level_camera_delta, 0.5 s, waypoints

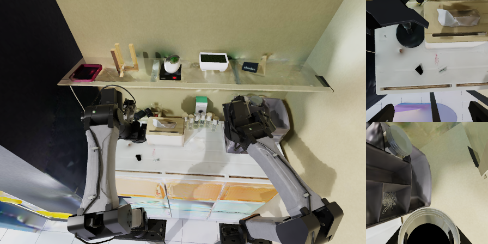R 314 473 425, 79 26 55, 46 -85 -26, 50. L -197 520 384, 5 90 44, 100 -2 -7, 92. Camera 774, 0 75 66, 100 -1 0

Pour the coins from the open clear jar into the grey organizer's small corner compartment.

R404569465531466553489 L500500500
